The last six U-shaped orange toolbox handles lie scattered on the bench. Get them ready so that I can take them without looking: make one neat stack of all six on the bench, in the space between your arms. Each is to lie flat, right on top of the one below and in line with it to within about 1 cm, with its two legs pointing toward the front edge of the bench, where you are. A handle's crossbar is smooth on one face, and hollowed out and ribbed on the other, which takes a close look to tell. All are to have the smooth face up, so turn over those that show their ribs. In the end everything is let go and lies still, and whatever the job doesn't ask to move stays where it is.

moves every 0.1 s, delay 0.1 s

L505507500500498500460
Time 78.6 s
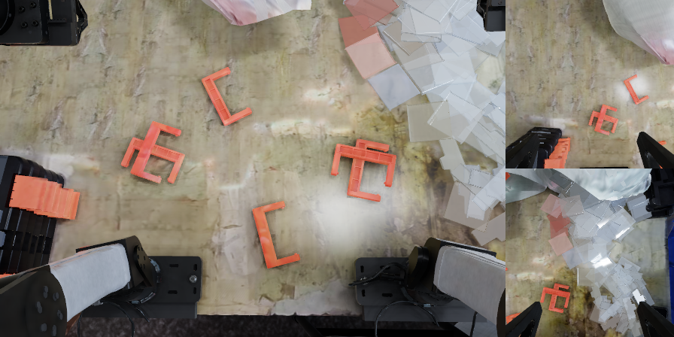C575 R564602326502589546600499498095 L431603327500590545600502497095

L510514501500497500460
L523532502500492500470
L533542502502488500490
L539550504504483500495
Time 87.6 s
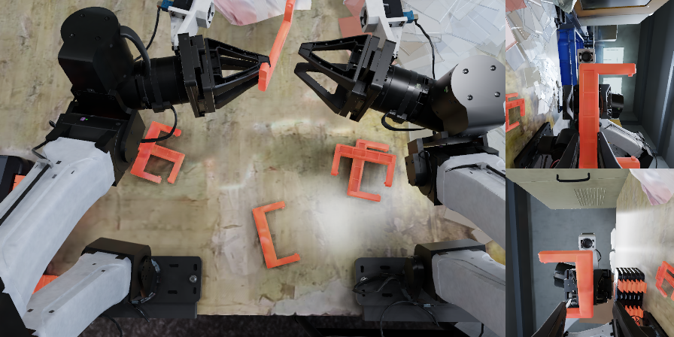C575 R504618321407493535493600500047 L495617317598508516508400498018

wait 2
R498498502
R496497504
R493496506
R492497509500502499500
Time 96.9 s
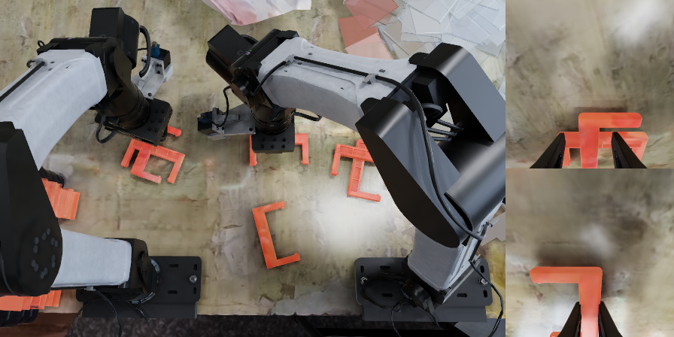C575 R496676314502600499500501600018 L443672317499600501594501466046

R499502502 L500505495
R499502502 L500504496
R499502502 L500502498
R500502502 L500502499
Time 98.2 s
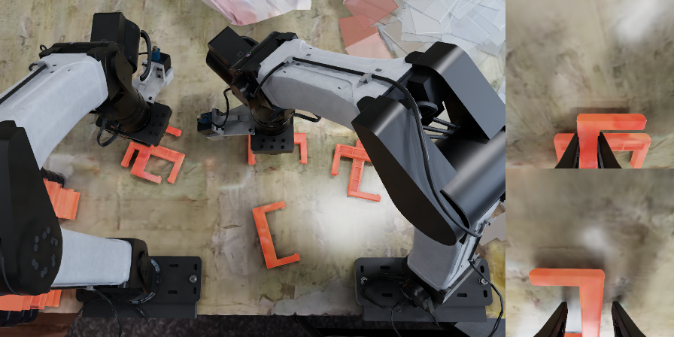C575 R496677314501600499500501600045 L443673316499600500594501466018

R500497501 L500500500500500500483
R500493501
R500489502
R502479501501502501500
R504469500502503500500
R514461497505516500492 L500496500
R523454495509527501492 L500492500
R537460492513542501495 L503482500500502500490
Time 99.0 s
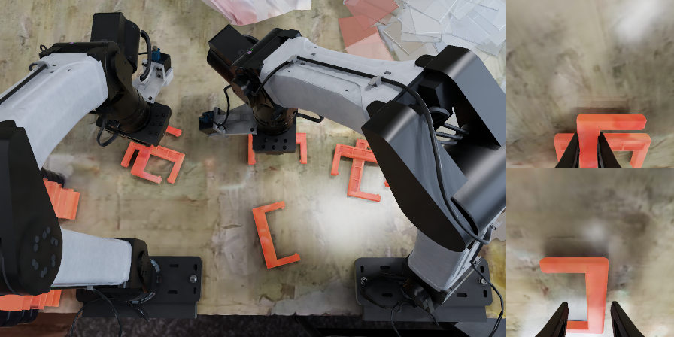C575 R497673312502600499506501600041 L443673316499600500594501466018

R549471486514552501500 L506472500501504500490
R556482486514559502500 L524465502502514500490
R555485490517563504500 L541462502502525500490
R551484494520564507500 L562470500501537500490
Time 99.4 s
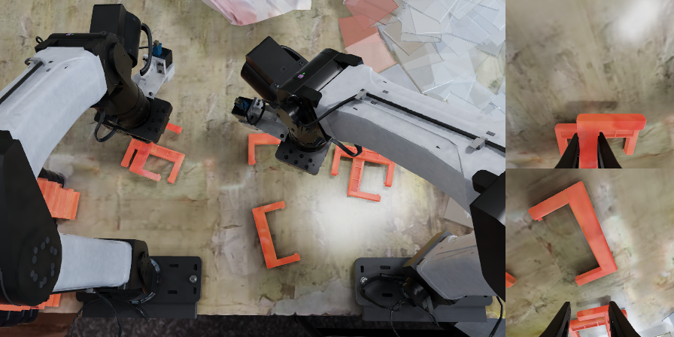C575 R511666305504600509549490587039 L446668316499600500592501460018

R549484496521564509500 L571479497500544501490
R549487497522564512500 L575486496500548501490
R550491496523563514500 L575492497499549502490
R548498496522560515500 L574498500500549502490
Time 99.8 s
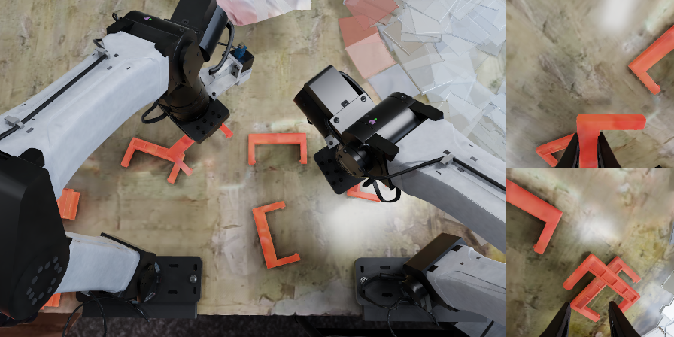C575 R527664300507597522589484542039 L470662315500600502564501423018

R546501497522557515500 L575502501501550502490
R534503501518545513500 L567507501501545501490
R524504504515533510500 L559510502502541501490
R512500508511520506500 L539509504502529500490
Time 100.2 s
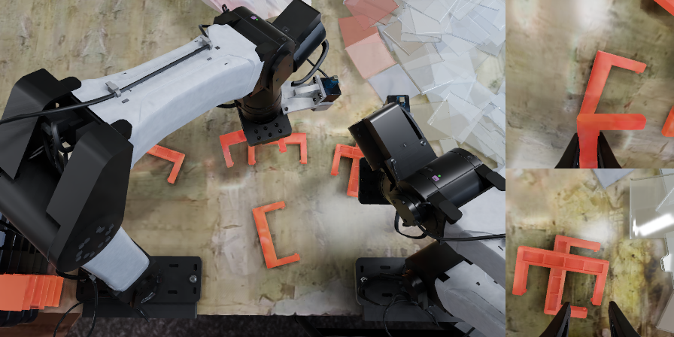C575 R540667295509594533599494492039 L494665314499600500521500402018

R506497511509512503500 L524506506503519500490
R502493512508507502500 L512501506503511499490
R502492511507505501500 L508497506503507499490
R503493509507505500500 L507495505503505499490
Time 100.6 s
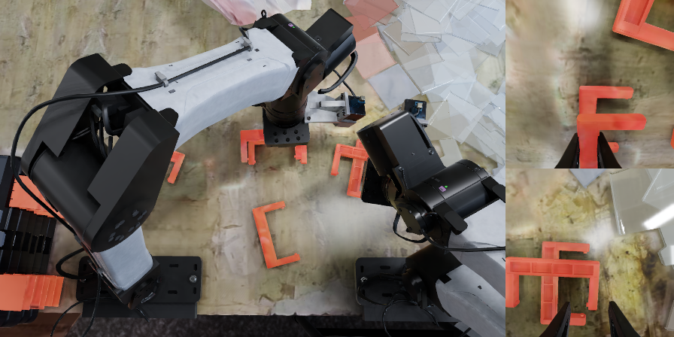C575 R541669296509593536598498482039 L500669314498600499503499400018

R504493509506505500500 L506495505503503499490
R504493508506504500500 L506495505503503499490
R503494507505503500500 L506495504503503500490
R502495505504502500500 L505496504503502500490
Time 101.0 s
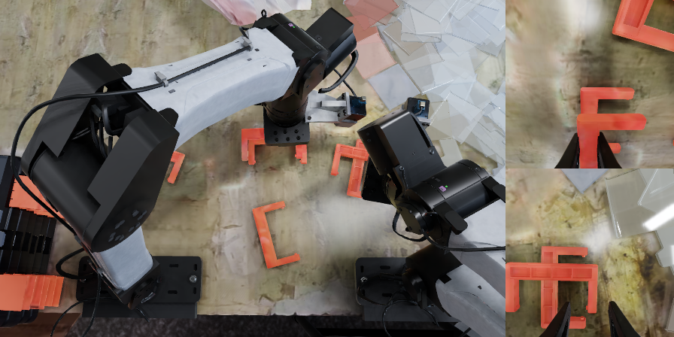C575 R542668297510592537598498479039 L501669314499600500501500400018

R501496503 L504497502
R501498502
hold
hold
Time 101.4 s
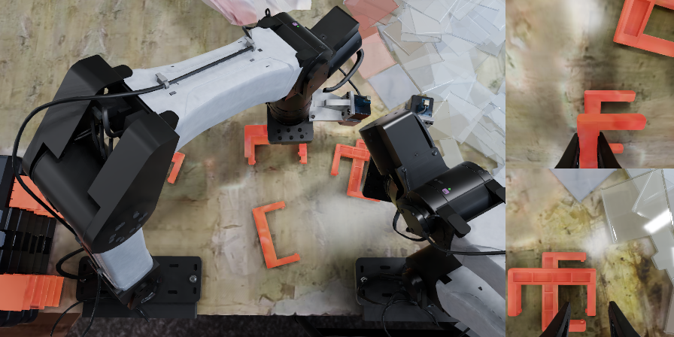C575 R543667298511591540597499477039 L502668315499600502500502400018

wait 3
R500502499 L501501498
R500505499 L502502497
R500510499 L503505497
R501513499 L502508497
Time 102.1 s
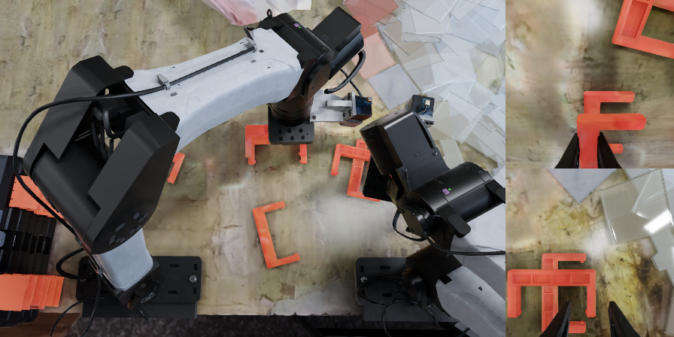C575 R543668298511591540597499477039 L503668315499600503499503400018

R501512500500501500500 L501510497
R500509501 L500510497
R499507501 L499511496
R499508501 L497514496
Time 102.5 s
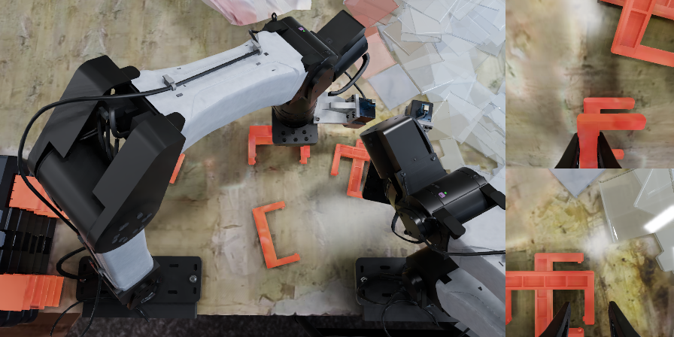C575 R543671298511591541597499476039 L504669315500600504498504400018

R499508500 L496515496
R499507500 L495514496
R499504500 L496510497
R499502500 L496507497
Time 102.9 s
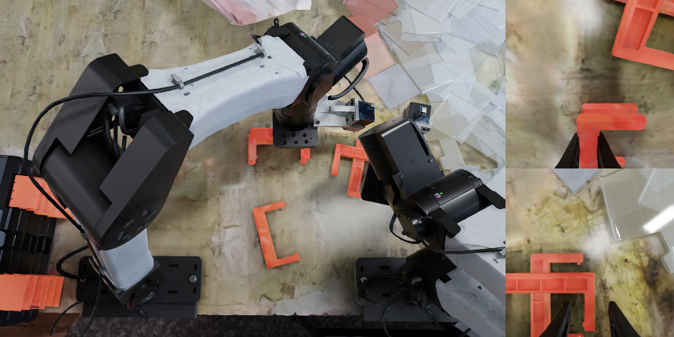C575 R543673298511591541597499476039 L504671314500600503498503400018

L496506497
R500502499 L496506496
R500502499 L496506496
R501502499 L496505497
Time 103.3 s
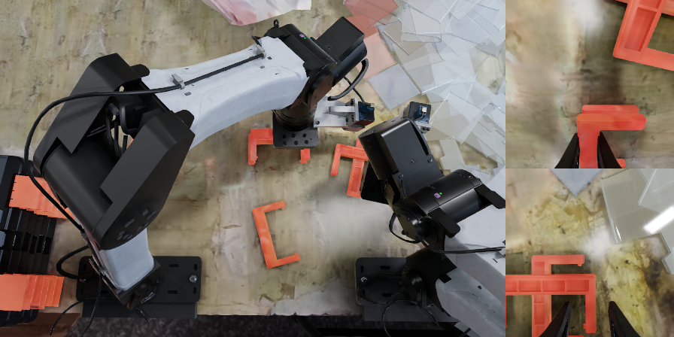C575 R543673298510591541597500476039 L504672314500600503499503400018

L497503498
L499502499
hold
hold
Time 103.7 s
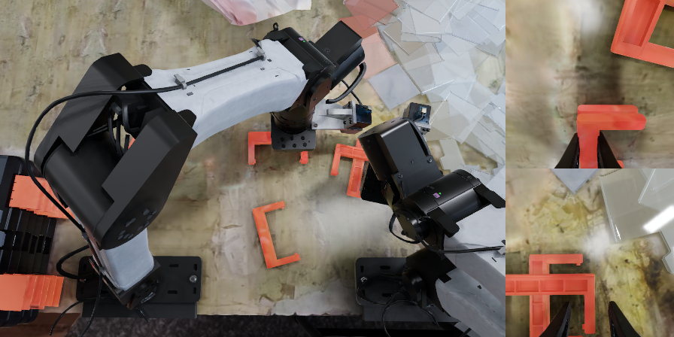C575 R543673298511591541597499476039 L503673314499600503500503400018

hold
R500500500500500500462 L499500500500501500529
R500500500500500500462 L499500500499501500529
R500500500500500500484 L499500500500501500523
